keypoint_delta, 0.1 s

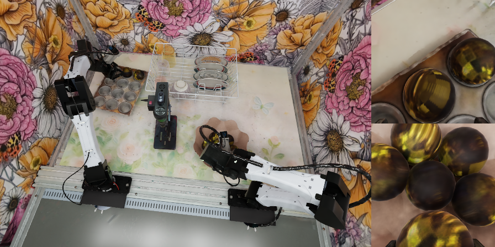R 173 808 261, 8 87 48, 99 -12 4, 57. L -334 815 738, 58 68 44, 64 -5 -77, 67. Camera 895, 2 89 46, 100 -2 0

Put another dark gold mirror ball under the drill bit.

R490473497484479524476488529 L483467486517481491521483505
